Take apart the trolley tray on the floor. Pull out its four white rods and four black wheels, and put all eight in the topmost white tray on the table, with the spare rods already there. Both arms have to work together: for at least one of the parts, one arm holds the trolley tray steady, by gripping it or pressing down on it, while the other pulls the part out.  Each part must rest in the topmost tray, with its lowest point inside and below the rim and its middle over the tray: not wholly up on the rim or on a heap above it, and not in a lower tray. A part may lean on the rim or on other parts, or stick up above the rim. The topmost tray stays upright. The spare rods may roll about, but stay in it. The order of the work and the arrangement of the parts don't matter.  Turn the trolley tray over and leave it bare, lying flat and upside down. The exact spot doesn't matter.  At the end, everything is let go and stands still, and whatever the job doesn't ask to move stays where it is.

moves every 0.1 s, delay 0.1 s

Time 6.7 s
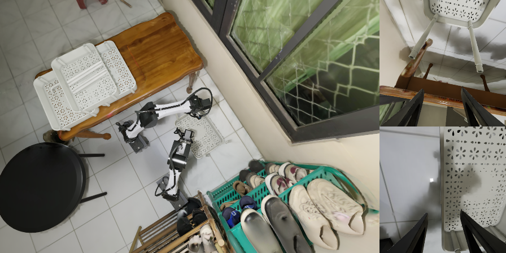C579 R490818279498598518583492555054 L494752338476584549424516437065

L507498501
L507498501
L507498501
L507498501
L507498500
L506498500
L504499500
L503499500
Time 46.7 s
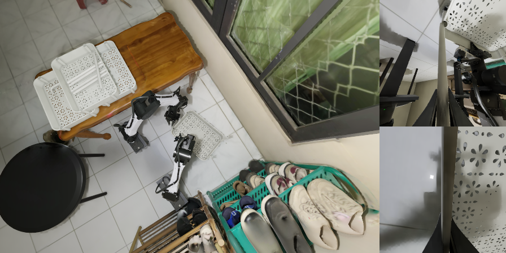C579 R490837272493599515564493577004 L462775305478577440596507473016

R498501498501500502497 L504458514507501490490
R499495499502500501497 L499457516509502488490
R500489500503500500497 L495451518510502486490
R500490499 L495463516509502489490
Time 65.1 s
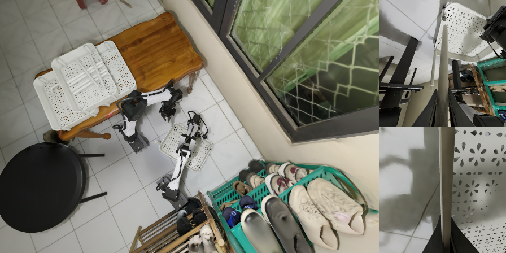C579 R509837296508598483449490415004 L460759311492585448597495476017

R504508492499503497497 L486451519519507479490
R504508492499503497497 L481458516519508482490
R504509492499503497497 L480462515520508483490
R504509492499503497497 L480463514521508483490
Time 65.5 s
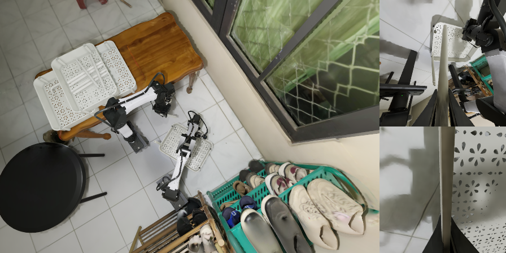C579 R509837296508598483449490415004 L456744314509593464593479469017

R504508492499503497497 L477464514523507485490
R504509492499503497497 L476465513524507485490
R504509492499503497497 L475467514525505487490
R504508492499503497497 L474468513525504488490
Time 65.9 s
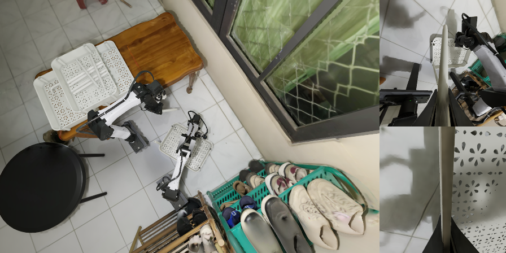C579 R509837296508598483449490415004 L450733316526595485586470458017

R504509492499503497497 L474469514526503490490
R504509492499503497497 L473469514526501491490
R504509492499503497497 L471469516527499493490
R504508492499503497497 L470469517527496494490
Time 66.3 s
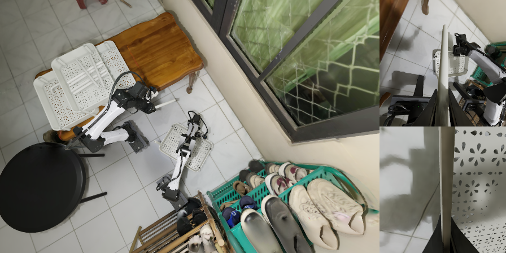C579 R509837296508598483449490415004 L443723319539592508582470450017

R504508492499503497497 L468469519526493496490
R504508492499503497497 L466470520525490498490
R504509492499503497497 L463473522523486500490
R504509492499503497497 L461474523522483502490
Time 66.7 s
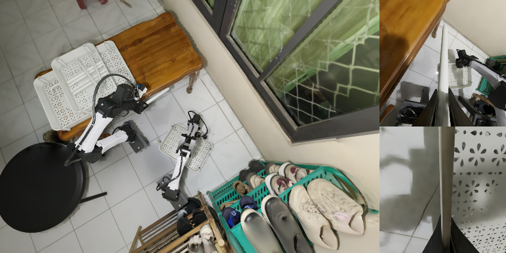C579 R509837296508598483449490415004 L434713324544583535584476452017

R504509492499503497497 L458477523520481504490
R504509492499503497497 L456479523518479504490
R504509492499503497497 L454482522516477505490
R504509492499503497497 L454485521514476506490
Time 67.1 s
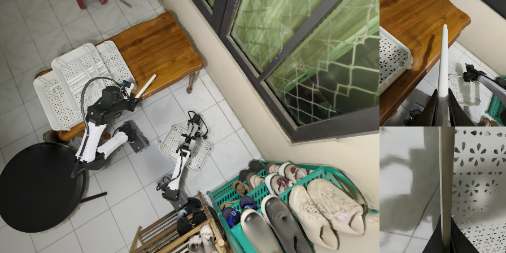C579 R509837296508598483449490415004 L422706330534574558593483467017

R504508492499503497497 L452486519512475507490
R504508492499503497497 L450487518511474507490
R504509492499503497497 L449487517509473507490
R504509492499503497497 L448488515508472506490
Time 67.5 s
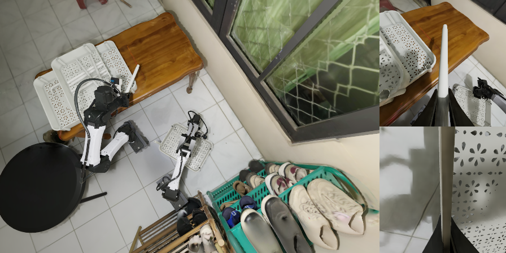C579 R509837296508598483449490415004 L409703336515568571599490490017

R504508492499503497497 L447489515508472506490
R504509492499503497497 L447490515507472506490
R504509492499503497497 L460494509504479505490
R504508492499503497497 L460496509502480505490
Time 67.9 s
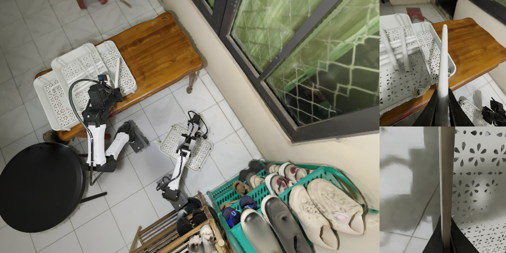C579 R509837296508598483449490415004 L396700341493563577599493514017

R504508492499503497497 L456496511502478505490
R504509492499503497497 L460496509502480505490
R504509492499503497497 L459498509502480504490
R504508492499503497497 L455497509502479504490
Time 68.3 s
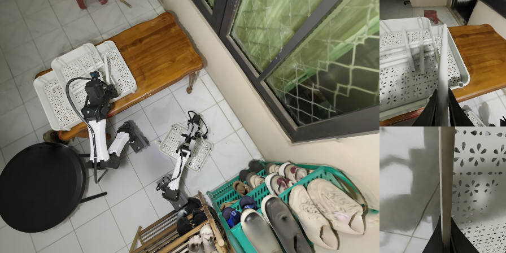C579 R509837296508598483449490415004 L386700345478562576595495531017

R504509492499503497497 L455498509502480504490
R504509492499503497497 L454501508500480504490
R504509492499503497497 L453501508501480504490
R504509492499503497497 L450502508501479504490
